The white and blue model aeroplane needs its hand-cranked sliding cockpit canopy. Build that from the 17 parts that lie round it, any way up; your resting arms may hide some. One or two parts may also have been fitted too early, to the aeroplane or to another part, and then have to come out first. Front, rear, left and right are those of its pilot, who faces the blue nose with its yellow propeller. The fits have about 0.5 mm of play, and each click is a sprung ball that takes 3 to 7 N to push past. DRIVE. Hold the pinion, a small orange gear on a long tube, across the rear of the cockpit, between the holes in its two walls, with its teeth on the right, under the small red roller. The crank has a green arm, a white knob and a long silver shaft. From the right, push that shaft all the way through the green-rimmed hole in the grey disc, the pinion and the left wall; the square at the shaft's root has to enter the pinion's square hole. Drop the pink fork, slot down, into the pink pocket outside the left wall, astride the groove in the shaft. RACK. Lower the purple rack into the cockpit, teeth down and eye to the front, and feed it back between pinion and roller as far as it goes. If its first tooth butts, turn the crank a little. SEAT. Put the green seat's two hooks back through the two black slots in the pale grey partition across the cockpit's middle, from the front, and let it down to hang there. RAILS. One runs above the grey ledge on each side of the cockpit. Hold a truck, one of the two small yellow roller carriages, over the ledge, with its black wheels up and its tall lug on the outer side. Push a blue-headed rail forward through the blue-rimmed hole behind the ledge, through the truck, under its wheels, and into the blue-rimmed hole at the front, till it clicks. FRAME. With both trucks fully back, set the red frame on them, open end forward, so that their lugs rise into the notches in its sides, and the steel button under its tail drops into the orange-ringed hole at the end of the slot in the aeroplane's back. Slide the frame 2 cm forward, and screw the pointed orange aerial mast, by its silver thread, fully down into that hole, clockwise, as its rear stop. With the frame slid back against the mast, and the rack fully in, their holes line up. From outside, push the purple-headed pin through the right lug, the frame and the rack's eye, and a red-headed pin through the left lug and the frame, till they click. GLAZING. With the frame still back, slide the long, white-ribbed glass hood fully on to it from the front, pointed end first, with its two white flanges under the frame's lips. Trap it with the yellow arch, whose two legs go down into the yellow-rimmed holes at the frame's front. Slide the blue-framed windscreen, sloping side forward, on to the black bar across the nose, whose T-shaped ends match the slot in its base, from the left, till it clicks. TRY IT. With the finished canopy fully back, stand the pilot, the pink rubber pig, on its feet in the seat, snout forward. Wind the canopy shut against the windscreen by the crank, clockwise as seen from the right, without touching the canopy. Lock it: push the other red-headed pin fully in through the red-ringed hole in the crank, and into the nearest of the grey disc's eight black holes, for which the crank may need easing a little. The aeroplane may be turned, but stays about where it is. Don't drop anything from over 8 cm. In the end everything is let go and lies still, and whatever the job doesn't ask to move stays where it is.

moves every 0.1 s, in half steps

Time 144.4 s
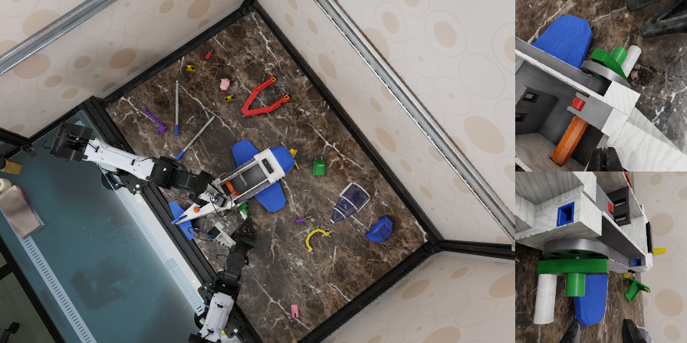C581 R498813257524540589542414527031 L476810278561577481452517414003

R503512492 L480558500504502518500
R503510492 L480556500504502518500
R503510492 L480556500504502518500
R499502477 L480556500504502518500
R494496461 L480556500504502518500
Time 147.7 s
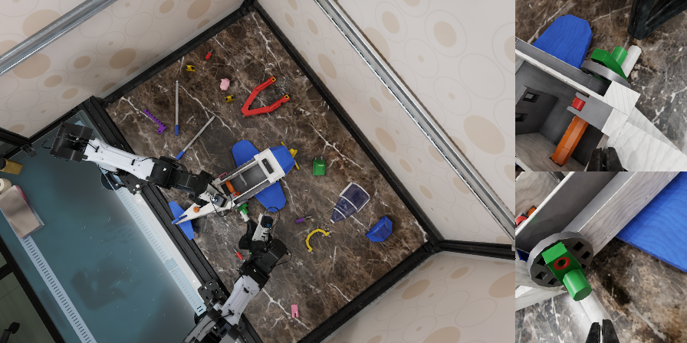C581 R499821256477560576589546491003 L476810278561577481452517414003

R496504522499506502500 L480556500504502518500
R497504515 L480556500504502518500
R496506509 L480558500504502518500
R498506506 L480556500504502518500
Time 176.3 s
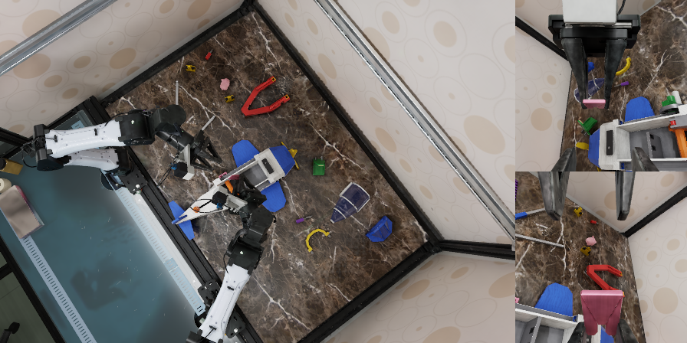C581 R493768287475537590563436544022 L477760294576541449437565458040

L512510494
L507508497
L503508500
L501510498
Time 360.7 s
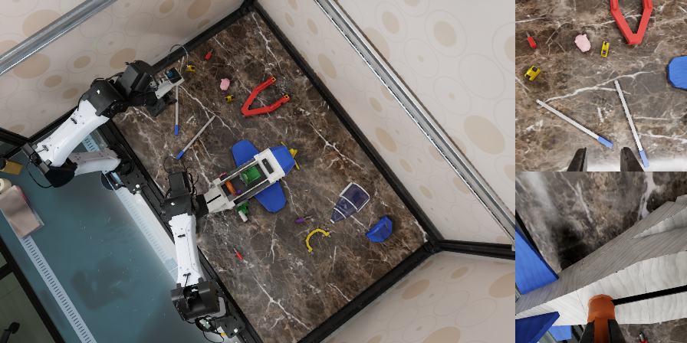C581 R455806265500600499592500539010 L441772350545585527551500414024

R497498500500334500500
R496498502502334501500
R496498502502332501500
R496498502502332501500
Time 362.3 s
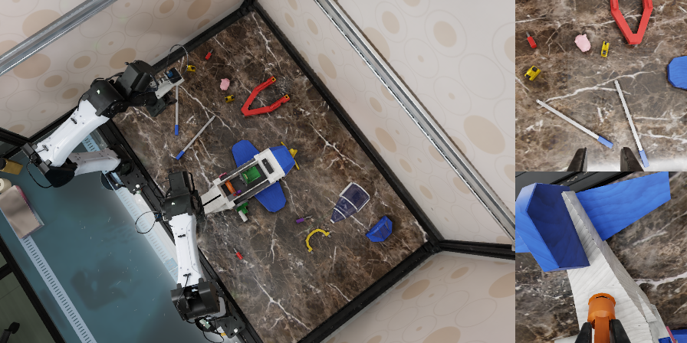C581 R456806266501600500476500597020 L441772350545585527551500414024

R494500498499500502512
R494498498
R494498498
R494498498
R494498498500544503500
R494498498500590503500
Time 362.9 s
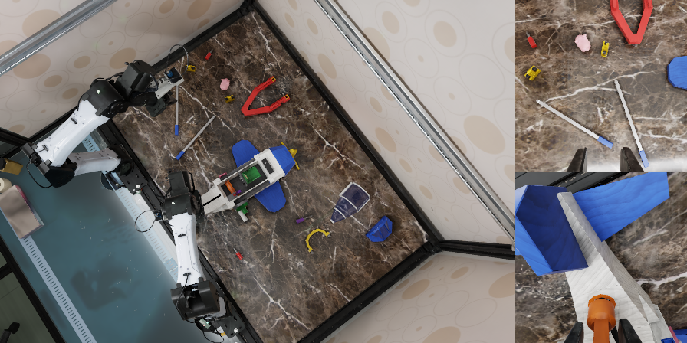C581 R456806266501600500484500599025 L441772350545585527551500414024

R494498498500628503500
R494496498500648503500
R494496498500658503500
R494496498500662503500
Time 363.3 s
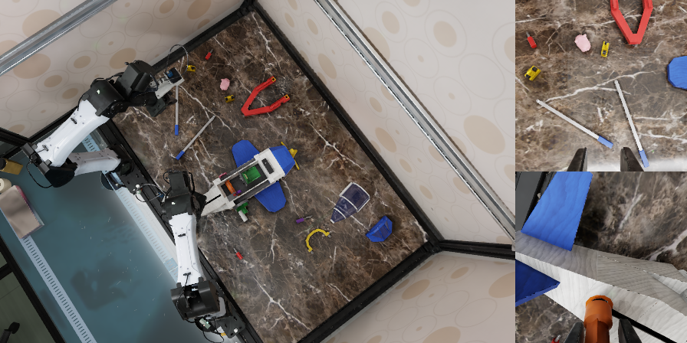C581 R456806266501600500548499588025 L441772350545585527551500414024

R494496498500666503500
R492496497500668503500
R493496495500668503500
R493496495500668503500
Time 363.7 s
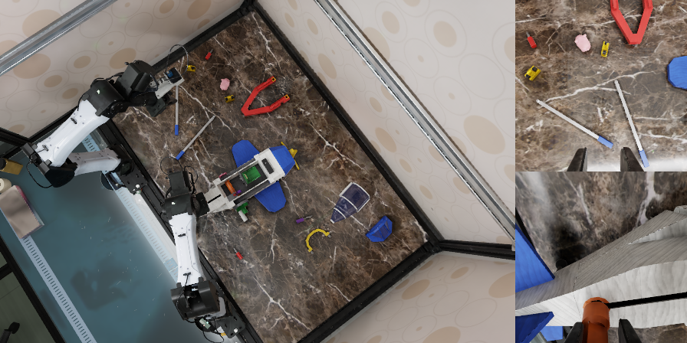C581 R456806266501600500596499528025 L441772350545585527551500414024

R493496495500668503500
R493496495500668503500
R493496495500668503500
R492496497500668503500
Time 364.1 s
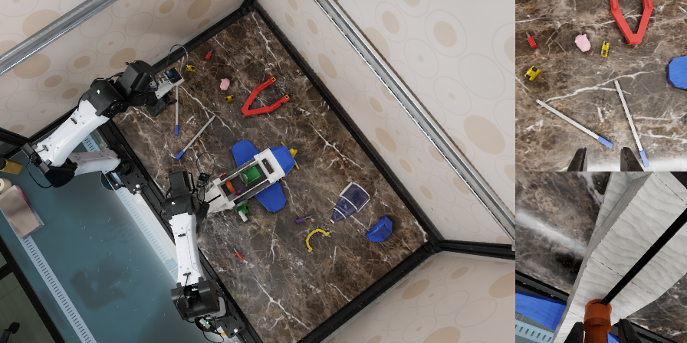C581 R455806266501600500588499452025 L441772350545585527551500414024

R494496498500668503500
R494496498500668503500
R494496498500622503500
R494496498500578503500
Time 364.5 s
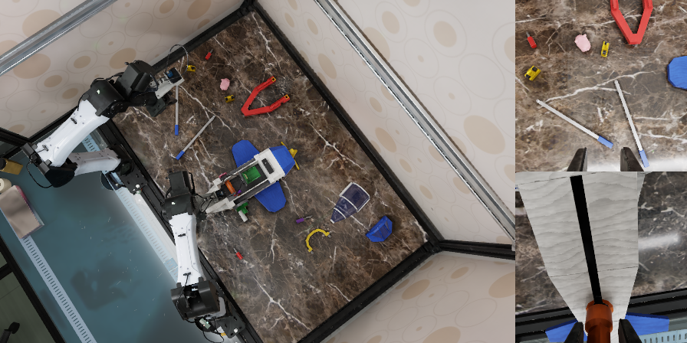C581 R455806265500600500537500407025 L441772350545585527551500414024

R494496498500540500495
R496496499500522500495
R496496499500512500490
R496496499500508500490
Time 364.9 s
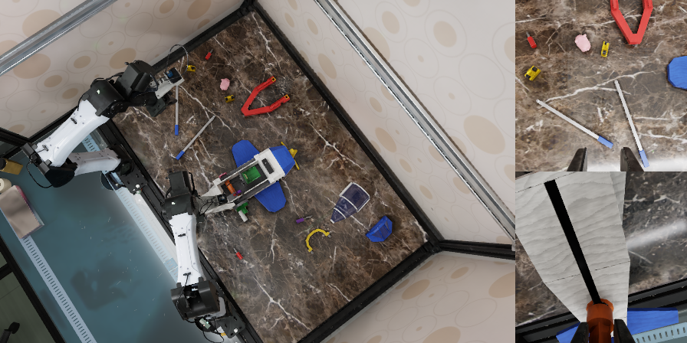C581 R455806266500600500526500403017 L441772350545585527551500414024

R496496499500504500491
R497496498500504500492
R497496498500504500495
R495496497500502500495
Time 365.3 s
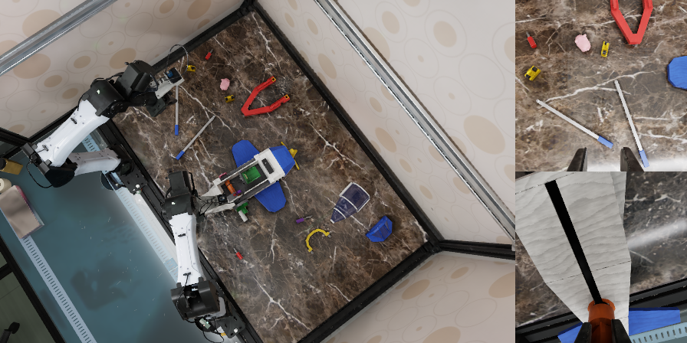C581 R455806266500600500525500403015 L441772350545585527551500414024

R495496497500458500505
R497496498500412500500
R497496498500374500500
R495496497501352498500
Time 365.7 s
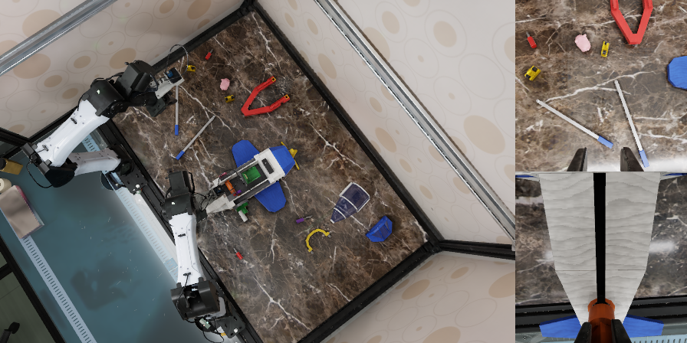C581 R455806266500600500558500419015 L441772350545585527551500414024

R495496497501342498500
R495496497501338498500
R498496496501336498500
R498496496501334498500
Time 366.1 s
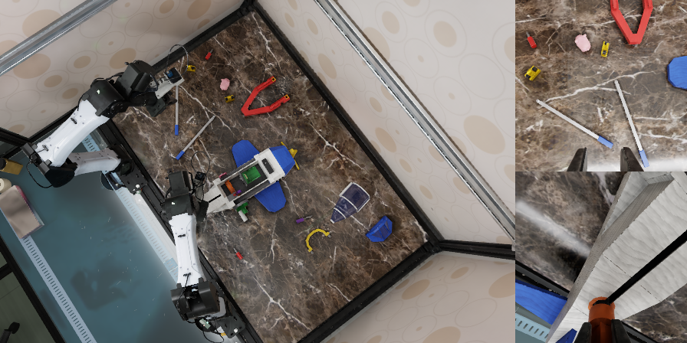C581 R455805266499600500598501480015 L441772350545585527551500414024

R498496496501332498500
R498496496501332498500
R498496496501332498500
R498498496500332497500
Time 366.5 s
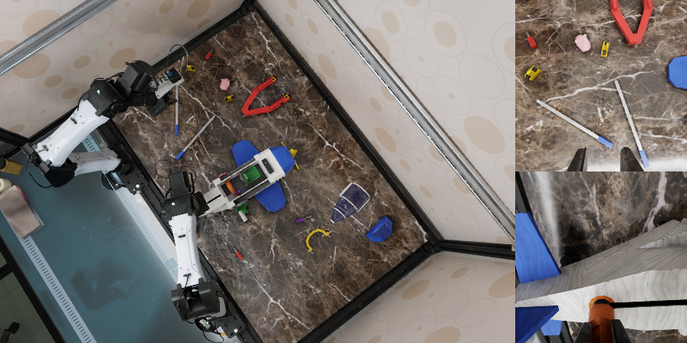C581 R455805265499600500583501556015 L441772350545585527551500414024

R498498496500332497500
R500498497500332497500
R500498497500332497500
R500498497501332498500
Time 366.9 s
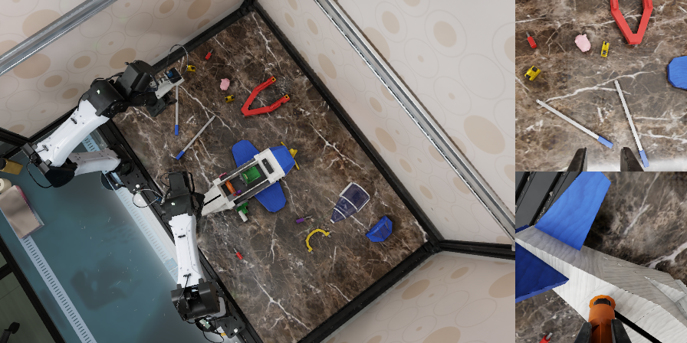C581 R455805265499600500519500598015 L441772350545585527551500414024

R500498497500378497500
R500500500500422497500
R500500500501460498500
R500500500500478500500
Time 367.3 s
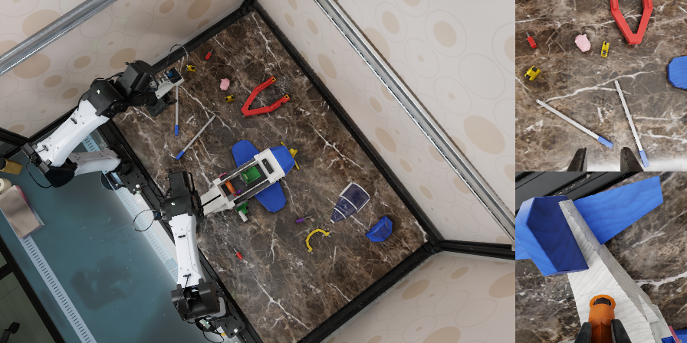C581 R455805265499600500480500598015 L441772350545585527551500414024

R500500500500488500500
R500500500498494499500
hold
hold
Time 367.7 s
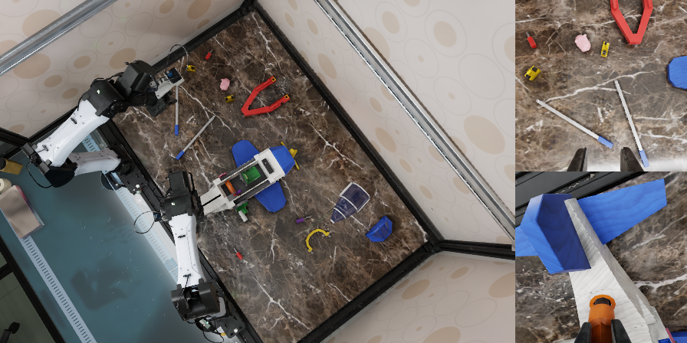C581 R455805265499600500477500597015 L441772350545585527551500414024

R500500500500498497514
R500500500500498497512
R500500500500498500508
R497496500
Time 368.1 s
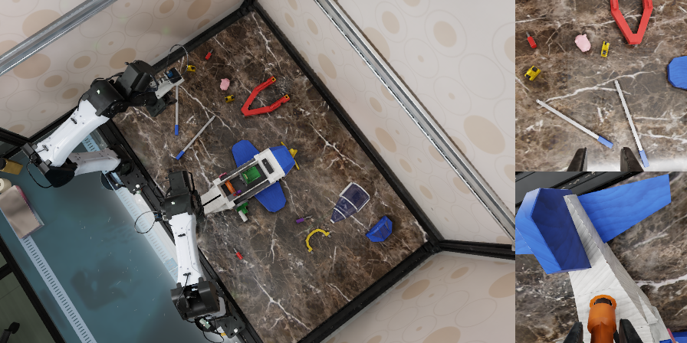C581 R455805265501600499476501597026 L441772350545585527551500414024

R497494500
R497494500
R497494500502546501500
R497494500502590501500
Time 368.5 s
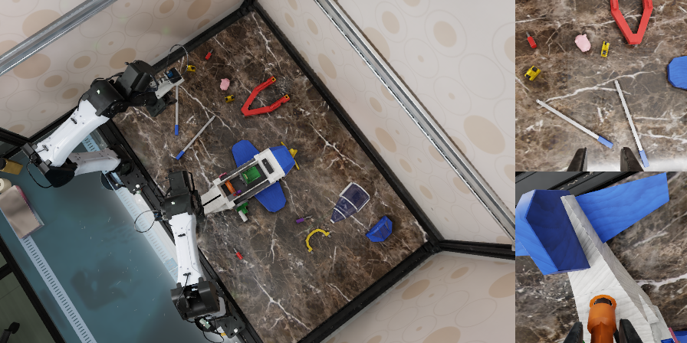C581 R455805265500600499484501599026 L441772350545585527551500414024

R497494500502628501500
R497496500502648501500
R497496500502660501500
R496494499502664501500
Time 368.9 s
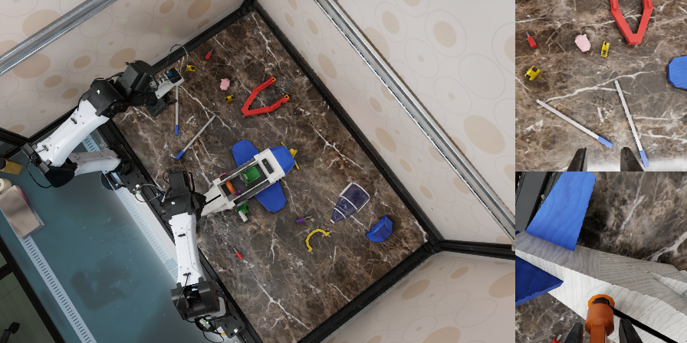C581 R455805265500600499548500588026 L441772350545585527551500414024

R497496498502666501500
R497494498502668501500
R497496498502668501500
R497494498502668501500
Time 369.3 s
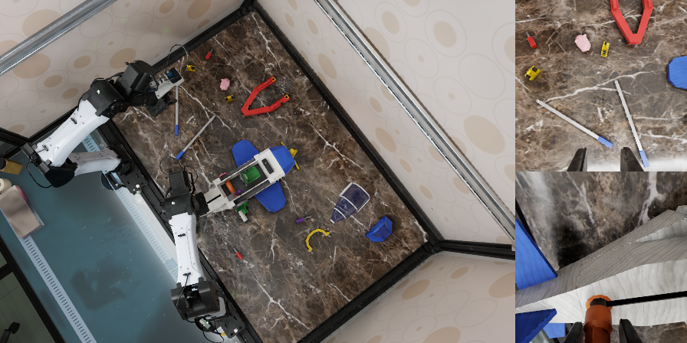C581 R455805265501600499596500528026 L441772350545585527551500414024

R497494498502668501500
R497494498502668501500
R497494498500668503500
R494494498500668503500
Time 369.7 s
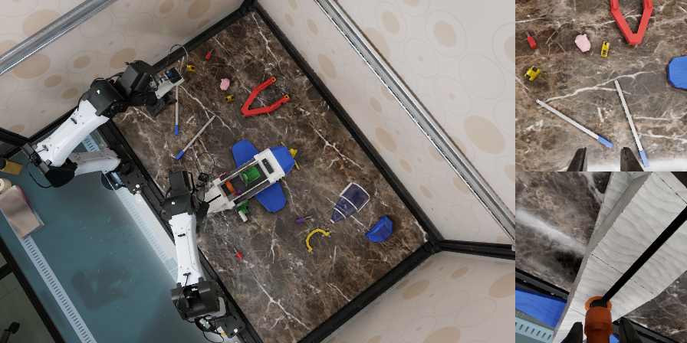C581 R455805265500600499588499453026 L441772350545585527551500414024

R494494498500668503500
R494494498502668501500
R496494499502624501500
R496494499502580501500
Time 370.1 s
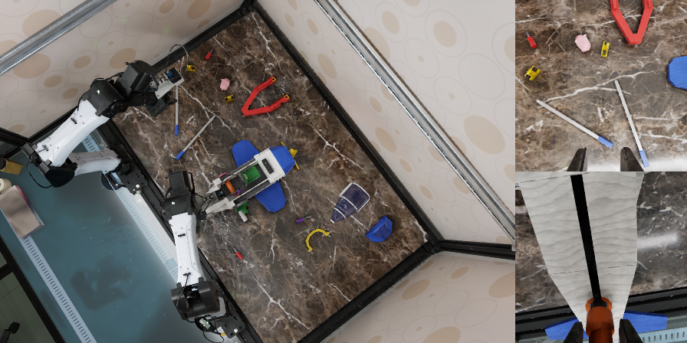C581 R455805265500600499537499407026 L441772350545585527551500414024

R494494501502542501495
R494494501502522501495
R494494501502512501490
R497494500503508500490
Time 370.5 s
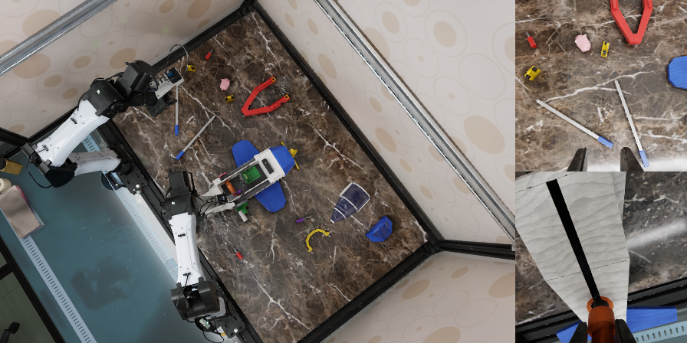C581 R455805265500600499526499403020 L441772350545585527551500414024

R496494499500506500490
R496494499500504500495
R496494499500504500495
R496494499501458498495
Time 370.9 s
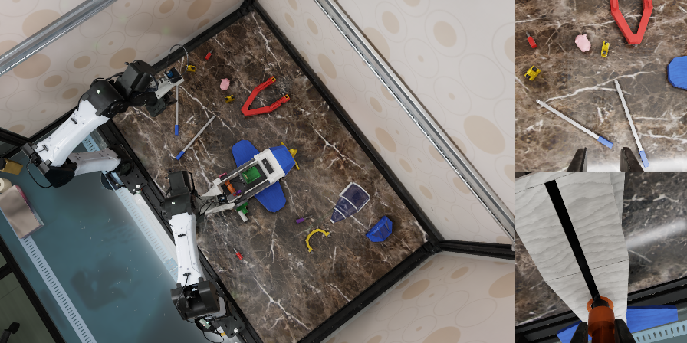C581 R455805265500600499526499404019 L441772350545585527551500414024

R496494499503414500505
R498494499503376500500
R498494499501352498500
R498494499501342498500
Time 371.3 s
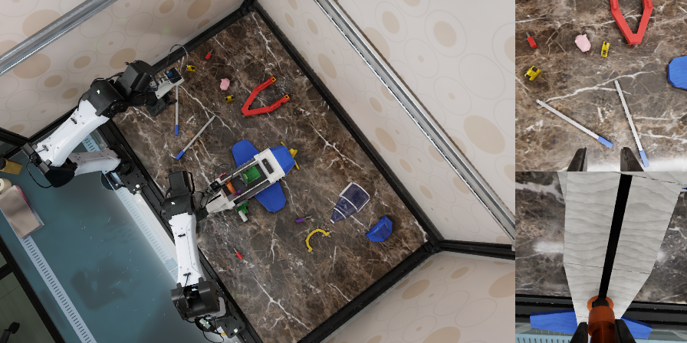C581 R455805266499600499571500430019 L441772350545585527551500414024

R497494498501336498500
R498494499501334498500
R498494499501332498500
R498494499501332498500
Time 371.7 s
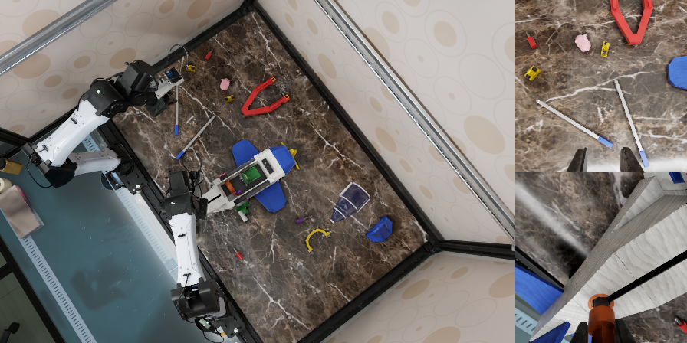C581 R455805265500600499600500500019 L441772350545585527551500414024

R497494498503332500500
R497496498503332500500
R497496498501332498500
R497496498500332500500
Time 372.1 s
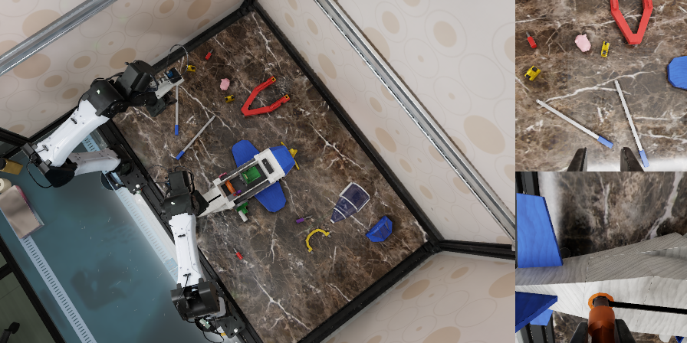C581 R455805265500600500571500571019 L441772350545585527551500414024

R497496498500332500500
R497496498500334500500
R497494498500334500500
R500494497500378500500
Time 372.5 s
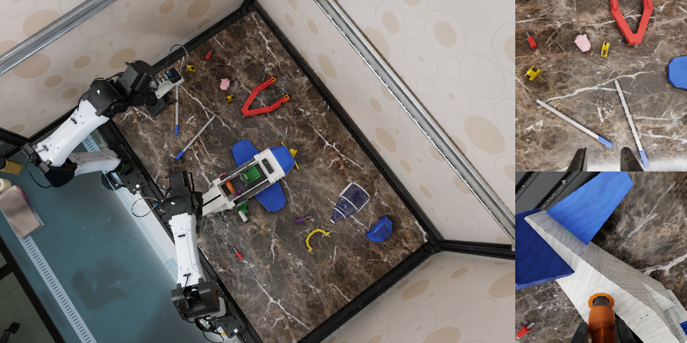C581 R455805266500600500501500600019 L441772350545585527551500414024

R500494497500424500500
R498494499500460500500
R500494497500480500500
R498494499500490500500
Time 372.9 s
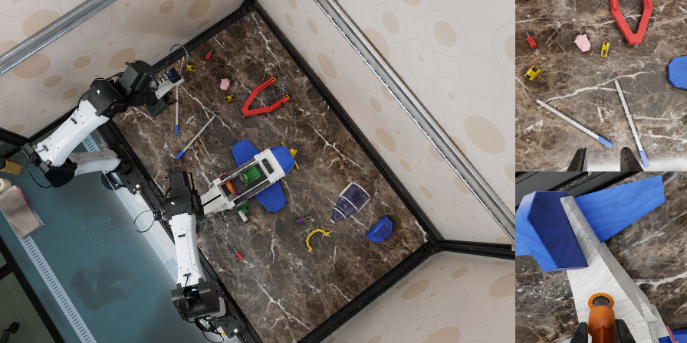C581 R455805266500600500478500598019 L441772350545585527551500414024

R500494497
R500494497
R500494497
R500494497
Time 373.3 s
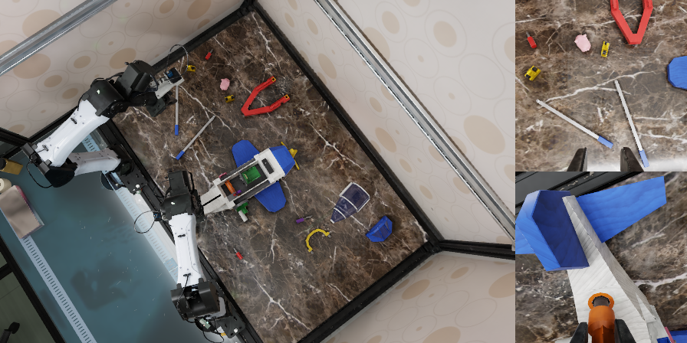C581 R455805266500600500476500597019 L441772350545585527551500414024

R500494497
R500494497
R500494497
R500496497
R500496497
R498496499
R498494499
R500496497
R500496497
R500496497
R498496499
R500496497
R500496497
R500496497
R500496497
R500496497
R500496497500500500514
R500496497500500500509
R500496500500500500505
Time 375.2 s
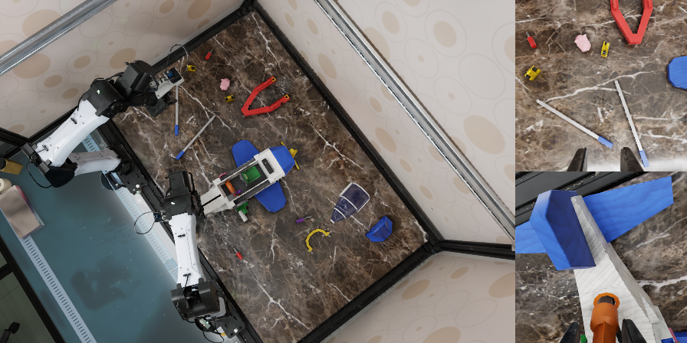C581 R455805264500600498476502597030 L441772350545585527551500414024

R498496506
R499496509
R496498509
R497498510
R497496510504544501500
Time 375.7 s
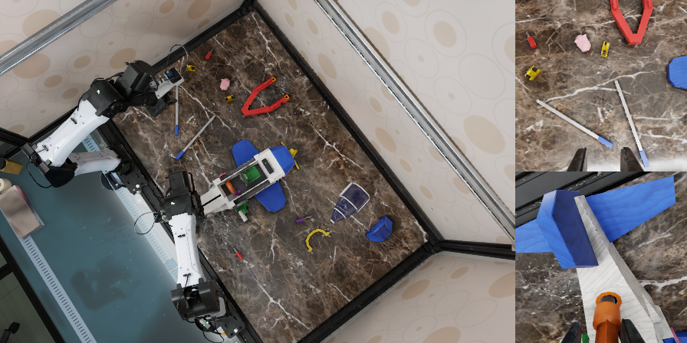C581 R455804264501600498478502597029 L441772350545585527551500414024

R497494510504590501500
R499494509504628501500
R499494509504648501500
R497492510504656501500
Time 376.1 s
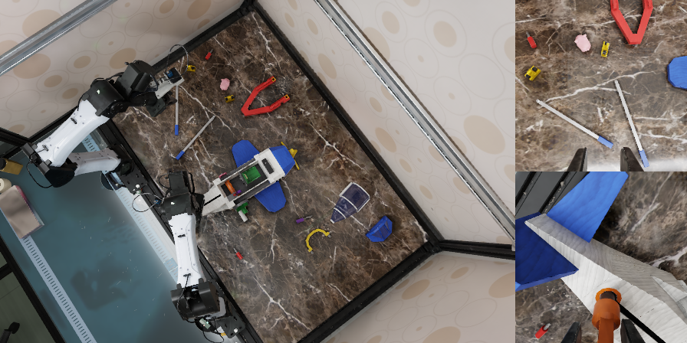C581 R455804264501600497530503595029 L441772350545585527551500414024

R496490509506662499500
R496490512506664499500
R496492512506666499500
R496494512507666500500
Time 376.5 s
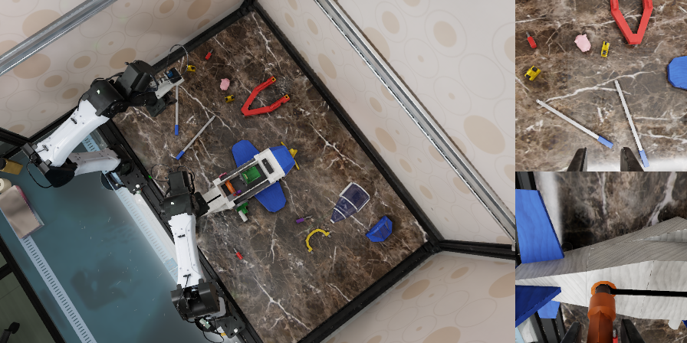C581 R456803264501600496588501548029 L441772350545585527551500414024

R496496512507666500500
R495496514507666500500
R495496514507666500500
R495496514507666500500
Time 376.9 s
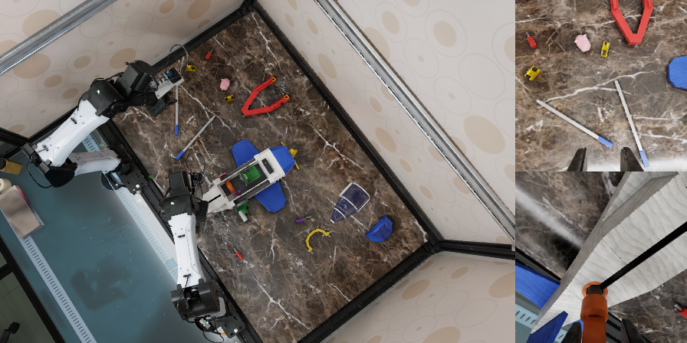C581 R456803264501600496596498473029 L441772350545585527551500414024

R493496513507666500500
R492496514507668500500
R492496514507668500500
R492496514507666500500
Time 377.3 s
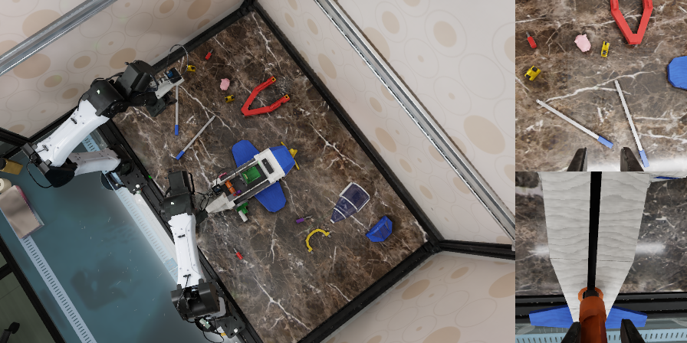C581 R455803264501600497549497413029 L441772350545585527551500414024

R493498513507666500500
R493498513507622500500
R493498513507578500500
R494498515507542500495
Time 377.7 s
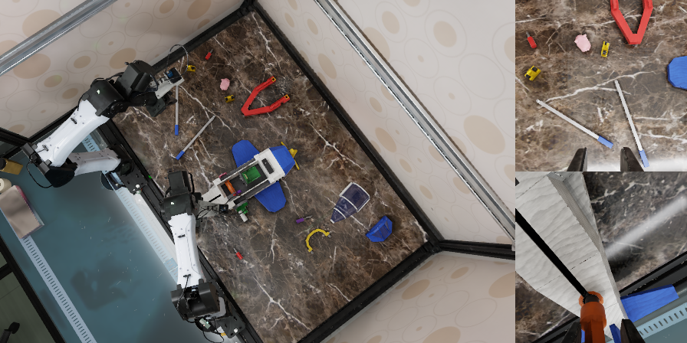C581 R455803264500600496496496400028 L441772350545585527551500414024

R494498515507522500495
R494498515507512500490
R495498514506508502490
R493500513506504502490
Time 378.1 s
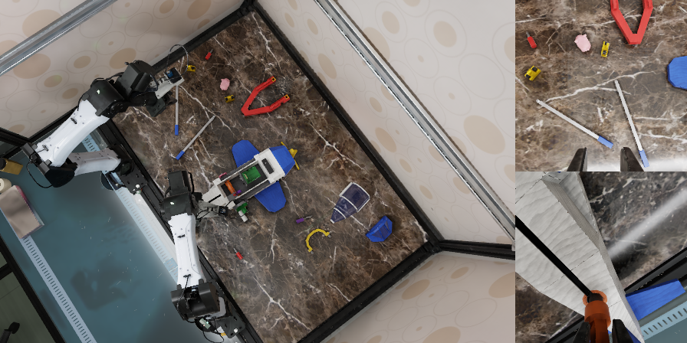C581 R455803265500600498490498400015 L441772350545585527551500414024

R496500509504504501492
R495500507504504501493
R497500505503504500495
R497500505503502500495
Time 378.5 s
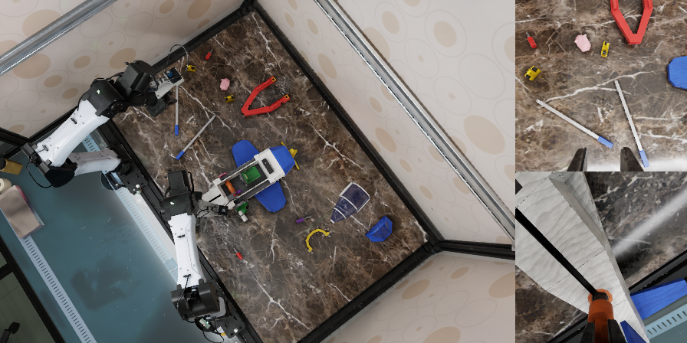C581 R455803265500600499490499401010 L441772350545585527551500414024

R497500500500502500495
R497500500500458500505
R497500500502412501500
R497500500500374500500
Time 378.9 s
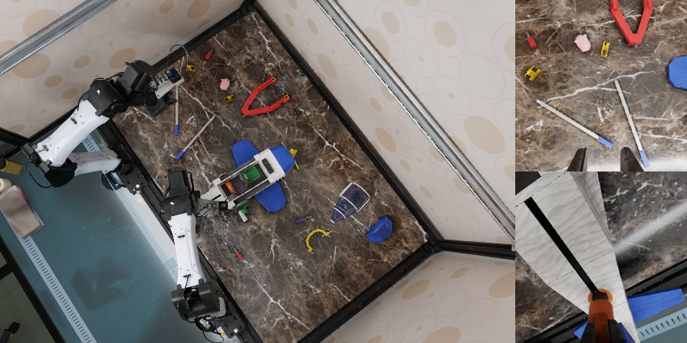C581 R455803266500600499511499401009 L441772350545585527551500414024

R497498500500354500500
R496498499500344500500
R496498499500338500500
R497498498500336500500
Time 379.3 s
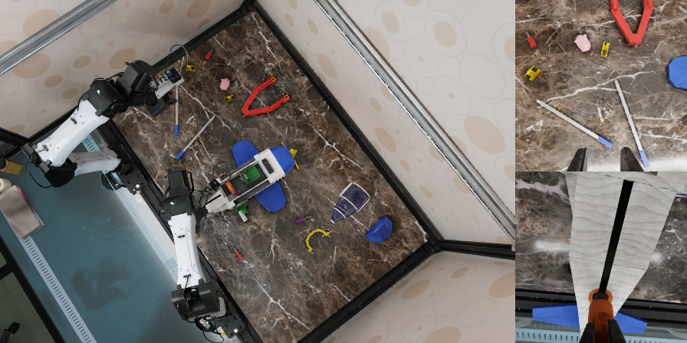C581 R455802266500600500574500433009 L441772350545585527551500414024

R497498498500334500500
R498498496500334500500
R498498496500334500500
R498498496500334500500
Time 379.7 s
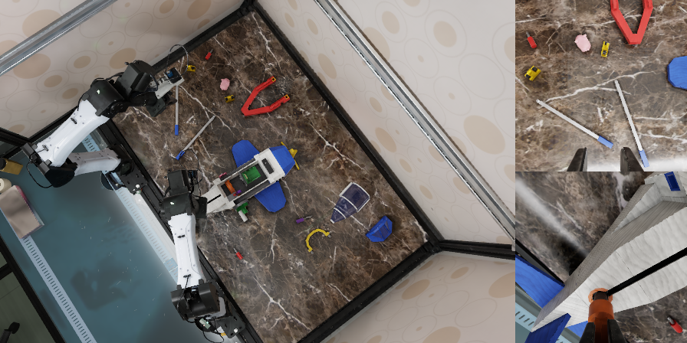C581 R455802266500600500600500504010 L441772350545585527551500414024

R499498494500334500500
R499498494500334500500
R499498494500334500500
R501496496501334498500
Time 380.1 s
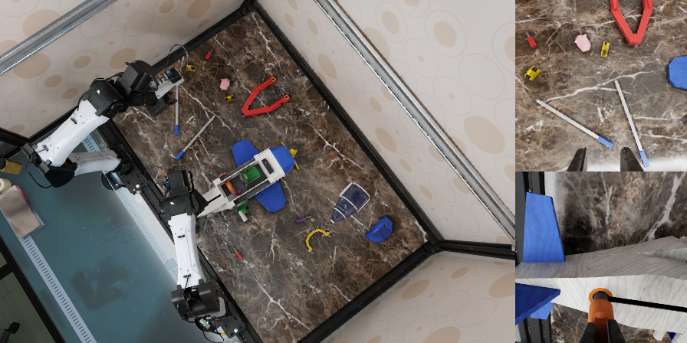C581 R455802266499600500567500574010 L441772350545585527551500414024

R501496496501334498500
R501496496501378498500
R502496497501424498500
R502496497500462500500
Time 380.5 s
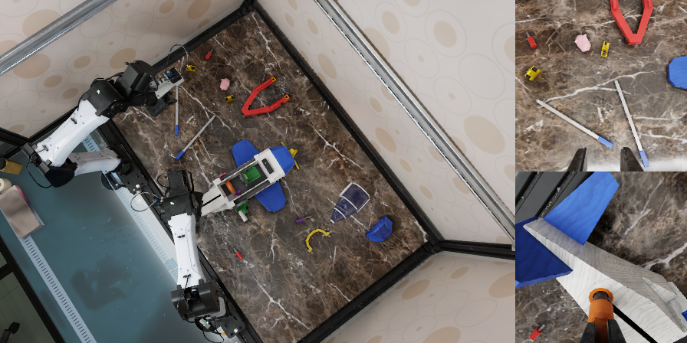C581 R455802266499600500518500598010 L441772350545585527551500414024

R502496497500480500500
R502496497501490498500
R502496497500494497500
R502496497
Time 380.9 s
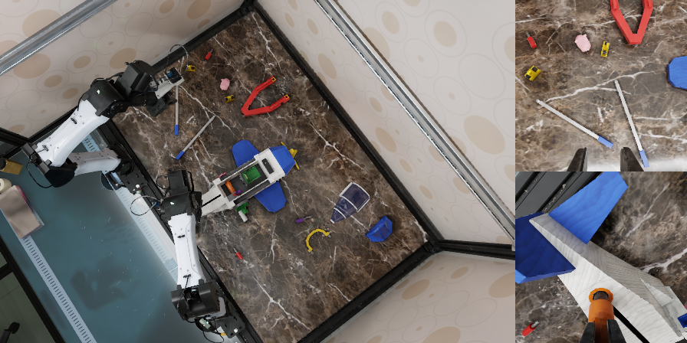C581 R455802266499600500512500599010 L441772350545585527551500414024

R504496498
R504496498
R504496498
R502498497
R502498497
R504498498
R504498498
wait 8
R501494498
R503488500
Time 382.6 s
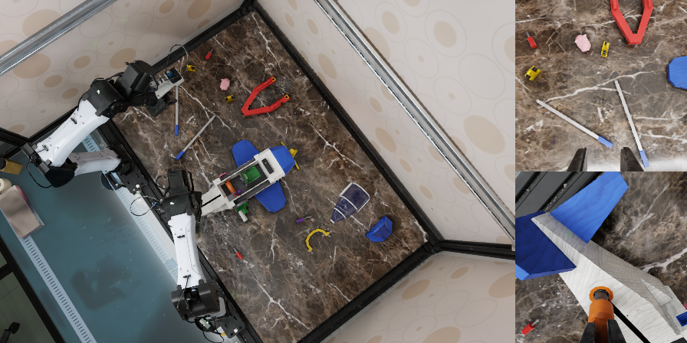C581 R455802266499600500511500599009 L441772350545585527551500414024

R503488500
R501486498
R501486498
R501488498
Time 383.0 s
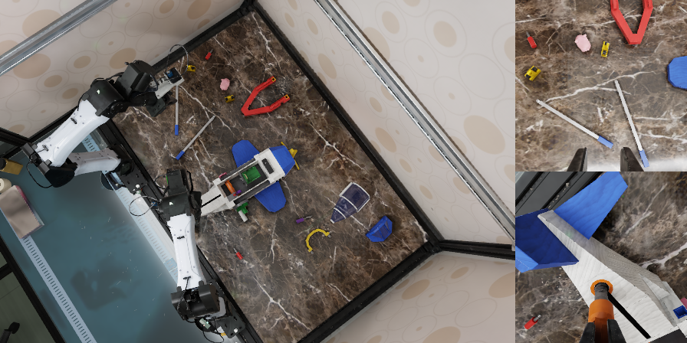C581 R455799265500600499511501599009 L441772350545585527551500414024

R500488500
R500500500
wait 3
R499502502500472500500
R498502503500442500500
R498498503498420499500
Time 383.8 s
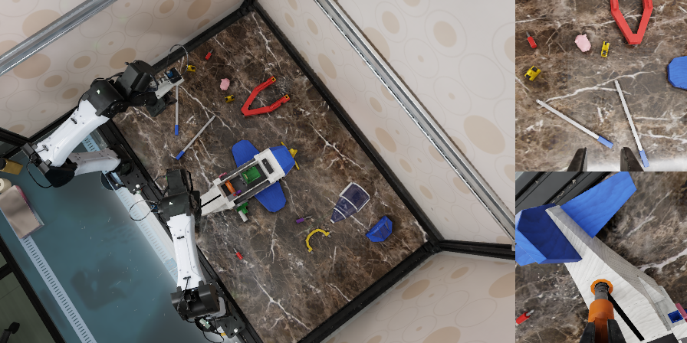C581 R455799265500600499497501600009 L441772350545585527551500414024

R497494505498406499500
R497490505498414499500
R492492504497426500500
R492500504499450502500
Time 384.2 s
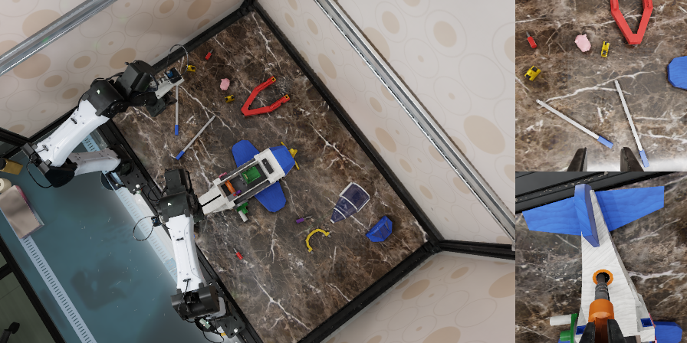C581 R455795265502600500460501592010 L441772350545585527551500414024

R492502504499468502500
R491502506498482503500
R493498507498490503500
R493496507
